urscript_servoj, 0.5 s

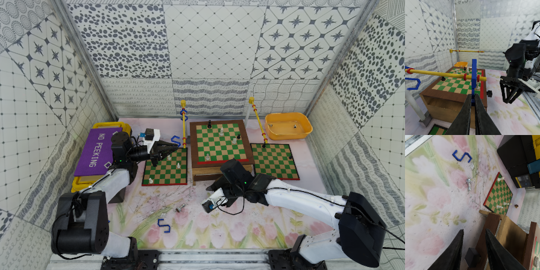R joints 50 83 52 -21 -13 -78, 215 7 128, 20 60 -78, 68 48 55, 35. L joints 0 85 43 37 77 6, 336 150 269, 24 -97 0, -97 -24 -1, 4. Camera -99 49 879, 63 -1 -78, 0 -100 1
servoj([0.8648, 1.4510, 0.9030, -0.3628, -0.2204, -1.3654]) # right
rq_move(148) # right
servoj([0.0057, 1.4781, 0.7550, 0.6444, 1.3429, 0.1080]) # left
rq_move(242) # left

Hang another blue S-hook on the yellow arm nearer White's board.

rq_move(146) # right
servoj([0.0046, 1.4801, 0.7538, 0.6550, 1.3313, 0.0945]) # left
rq_move(255) # left
